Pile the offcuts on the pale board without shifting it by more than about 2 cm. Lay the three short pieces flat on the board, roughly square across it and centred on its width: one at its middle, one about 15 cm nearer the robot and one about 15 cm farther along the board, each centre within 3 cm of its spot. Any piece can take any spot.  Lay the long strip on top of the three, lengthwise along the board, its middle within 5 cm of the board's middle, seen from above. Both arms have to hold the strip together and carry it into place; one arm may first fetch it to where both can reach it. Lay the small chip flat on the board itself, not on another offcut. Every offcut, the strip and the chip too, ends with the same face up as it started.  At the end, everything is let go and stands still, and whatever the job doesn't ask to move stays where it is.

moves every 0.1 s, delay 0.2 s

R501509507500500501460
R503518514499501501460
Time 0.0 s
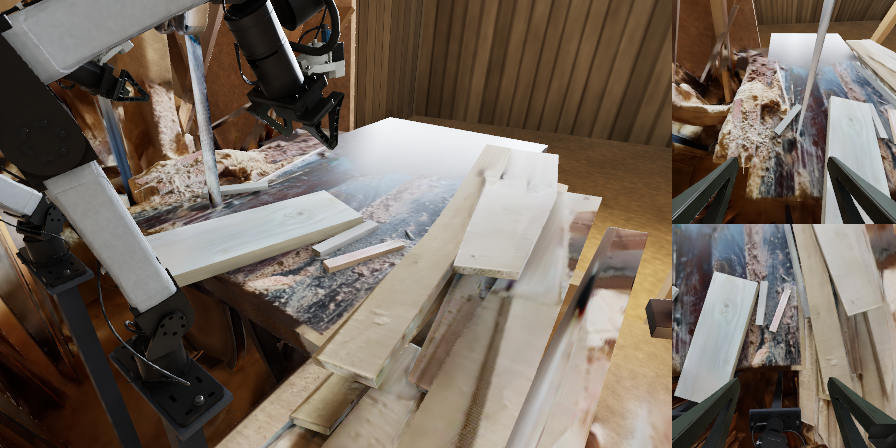C529 R492545395532588536575500434092 L386545483555554564577499436092

R504529522498501502472
R504535524498503503489
R503529517498504503495
R503529516498505503500
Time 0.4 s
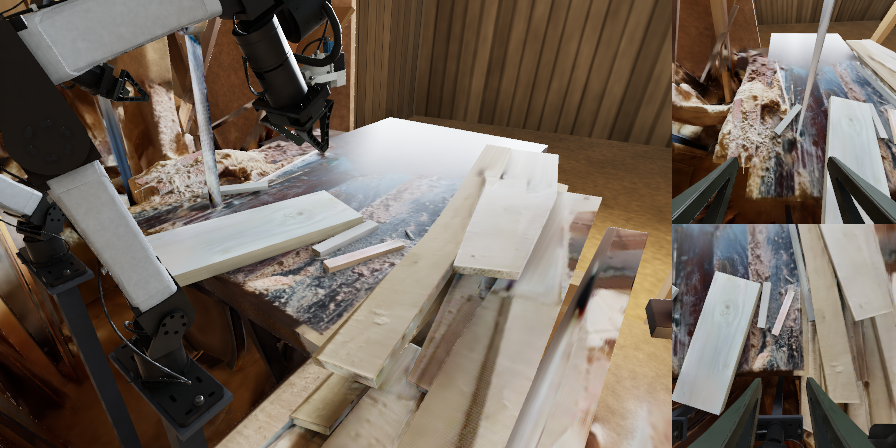C529 R493552402530588537576500435043 L386545483555554564577499436092

R504530519498505501500
R504535522498504502500
R503538521497505503500
R503538522497505502500
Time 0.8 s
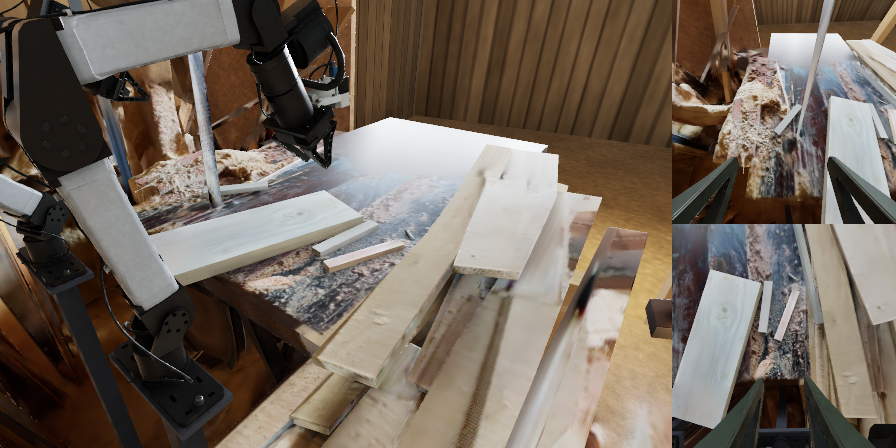C529 R494561409530589535575501434043 L386545483555554564577499436092

R503537522498505502500
R503538522498505502500
R502539521497505502500
R501539521497505502500
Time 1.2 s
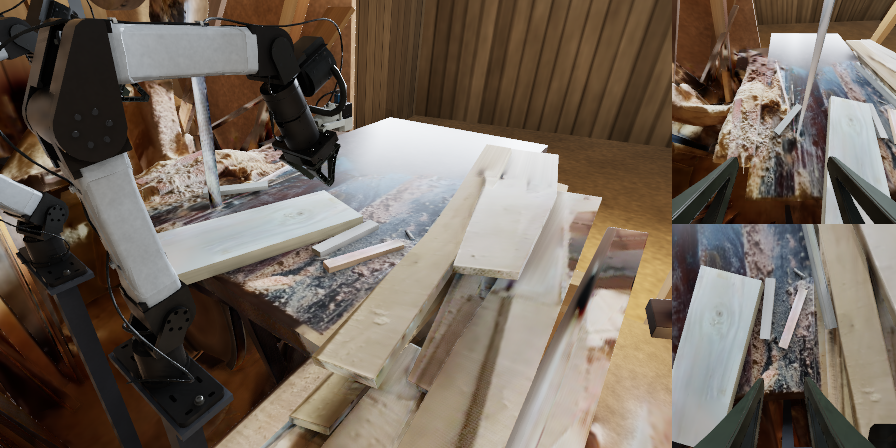C529 R496573417529590533574501432043 L386545483555554564577499436092

R501540521497505501500
R502539521498505501500
R501539520498505501500
R501540519498505501500
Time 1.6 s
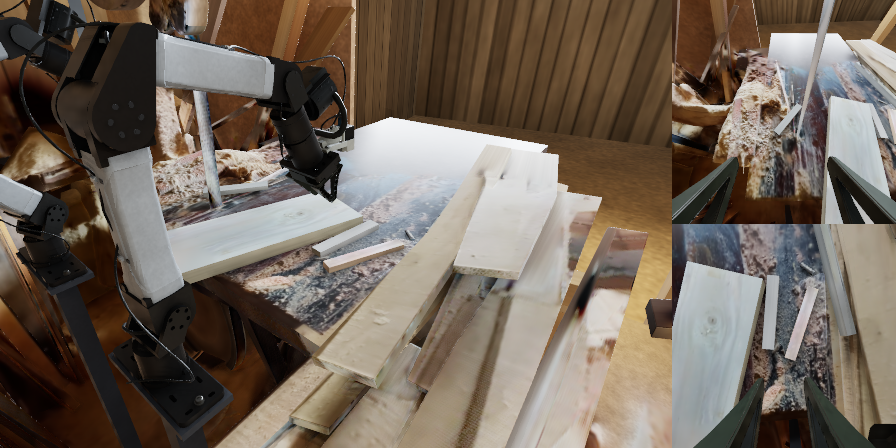C529 R497585426529590531572501431043 L386545483555554564577499436092

R500539519498505501500
R500537516498505501500
R500528511498504501500
R500524508498504501500
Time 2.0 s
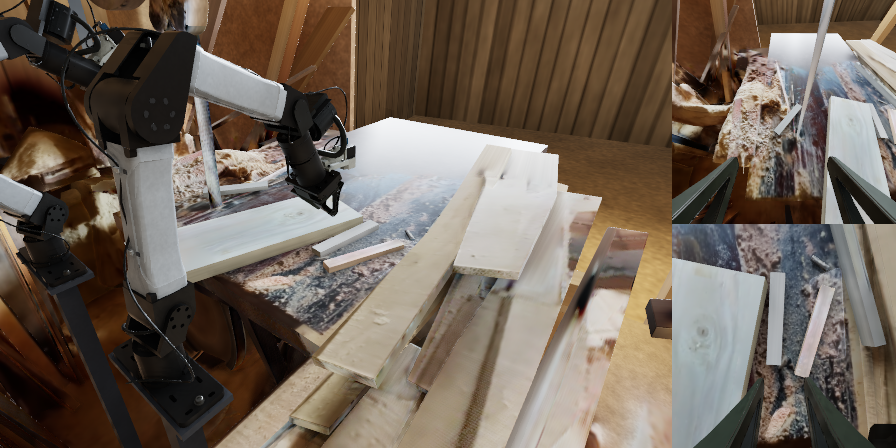C529 R497597434529591530570501429043 L386545483555554564577499436092

R500520508499503500500
R500519509499503500500
R499517507
R500515505
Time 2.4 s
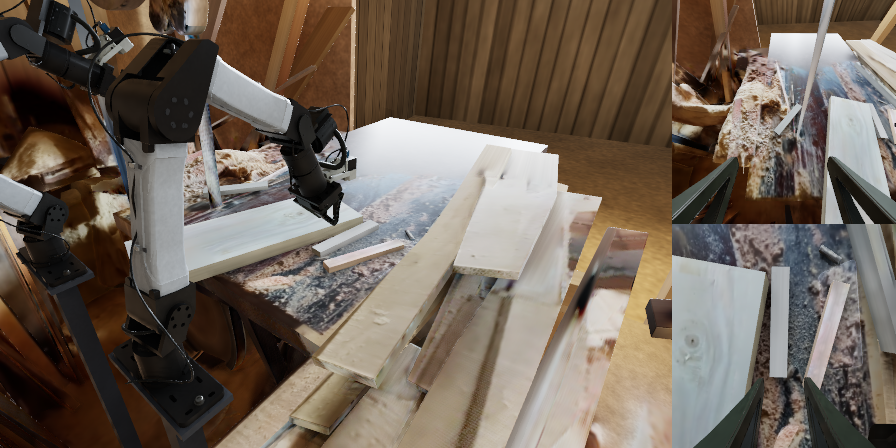C529 R497603437529591529569501428043 L386545483555554564577499436092

R500512505
R500511505
R500511504
R500511504
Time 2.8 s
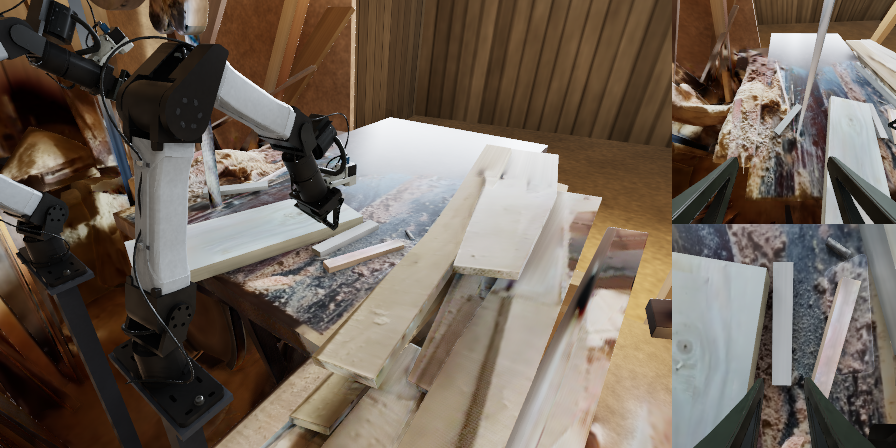C529 R497606439529592528568501427043 L386545483555554564577499436092

R500509503
R499507502
R499505502
R500504501
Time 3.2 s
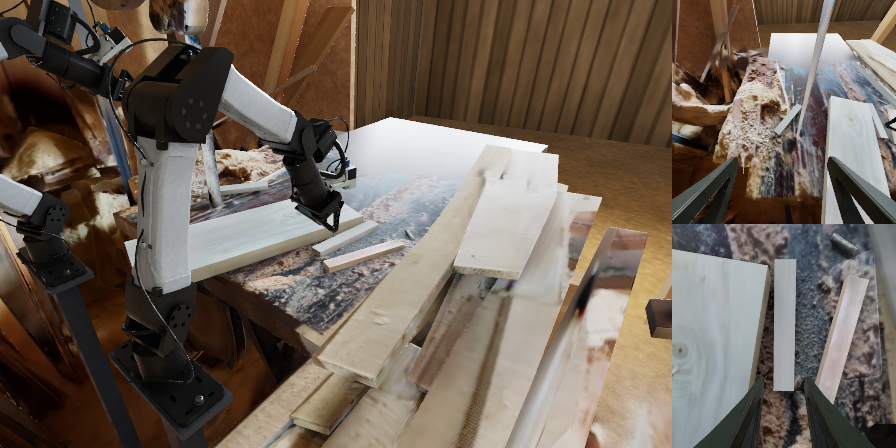C529 R497608440529592528568501427043 L386545483555554564577499436092

R500504501
R500504501
R500504501
R500504500
R500502499
hold
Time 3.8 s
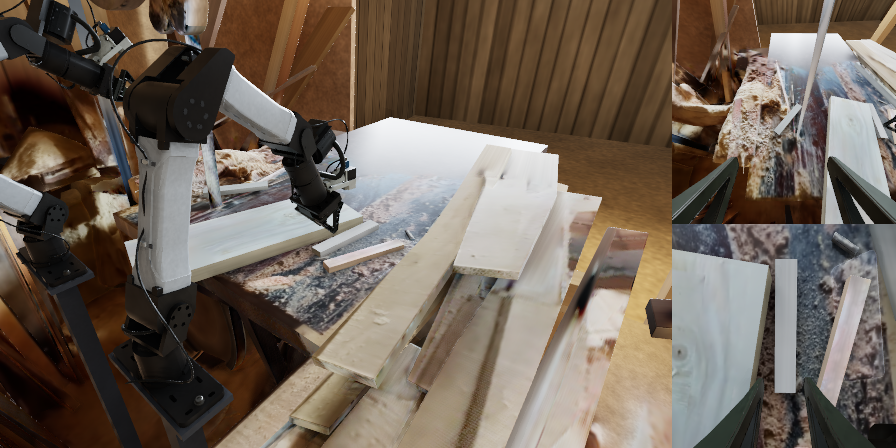C529 R497609440529592528568500426043 L386545483555554564577499436092

R499502499
R499502499
hold
hold
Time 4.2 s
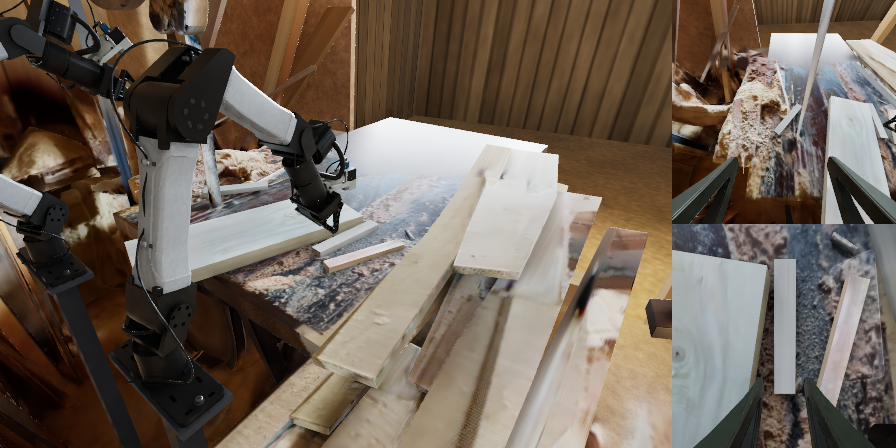C529 R497609440530592527567500426043 L386545483555554564577499436092

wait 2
R502509502
R504516503500501500500
R503519501
R502518499
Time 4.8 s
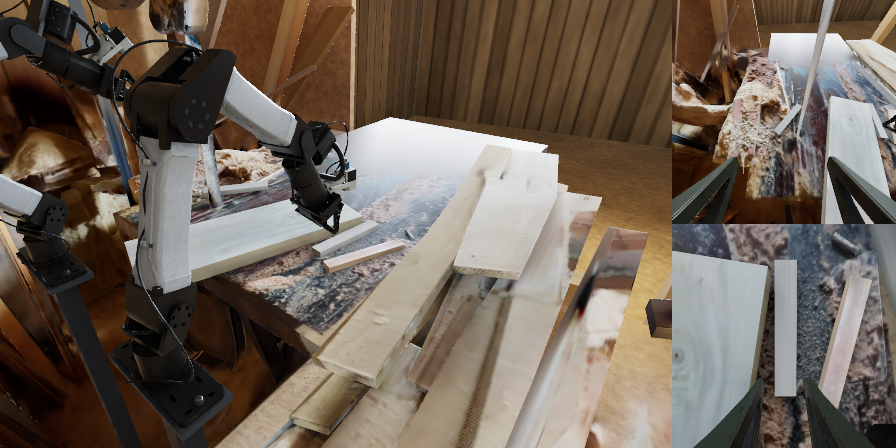C529 R498611441530591528567500426043 L386545483555554564577499436092

R503513500
R503511500
R503510500
R503509499
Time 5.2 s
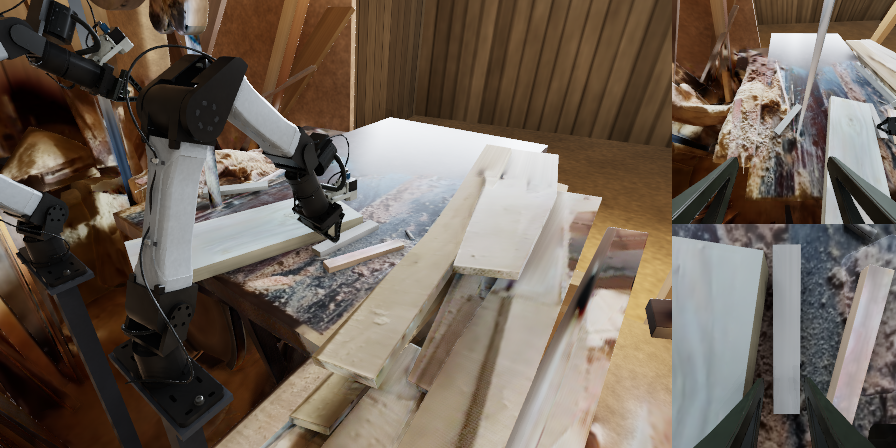C529 R498617442530591527567500426043 L386545483555554564577499436092

R503508499
R503508499
R504507499
R503505499
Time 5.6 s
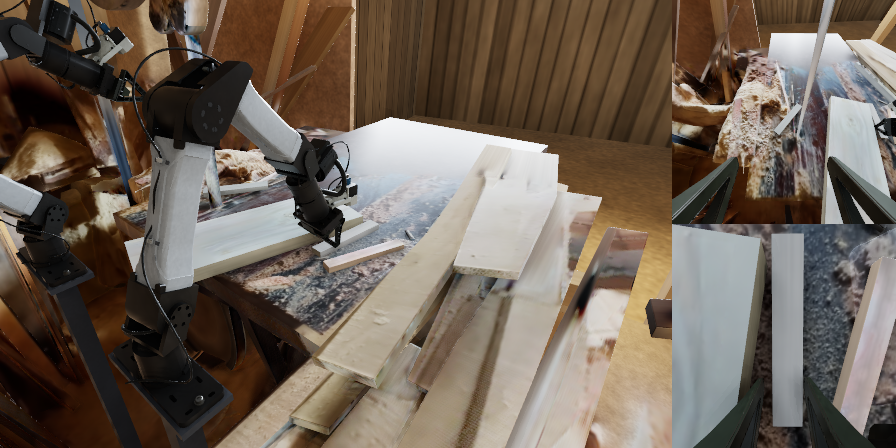C529 R498620442530592527567500426043 L386545483555554564577499436092

R503502498
R503500498
R503499499
R502500499
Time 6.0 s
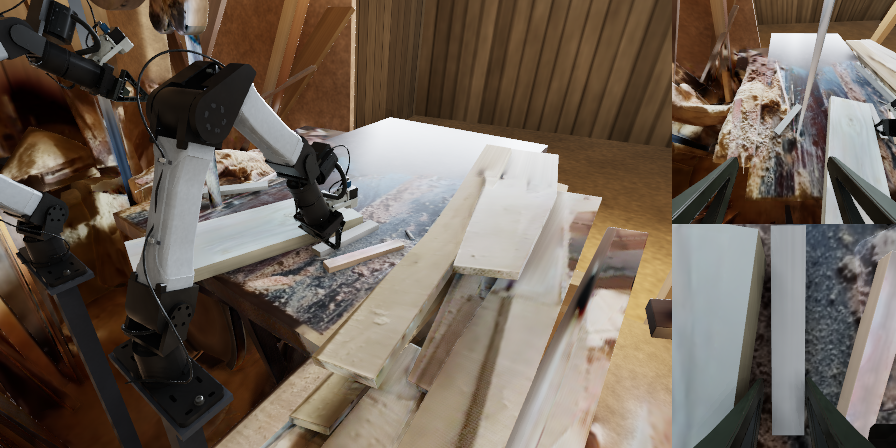C529 R498621442530592527567500426043 L386545483555554564577499436092

R502500499
R502500499
hold
R501500499500500500460
R501500500500500500460
R501500499500500500470
R501500500500500500470
R501500500500500500470
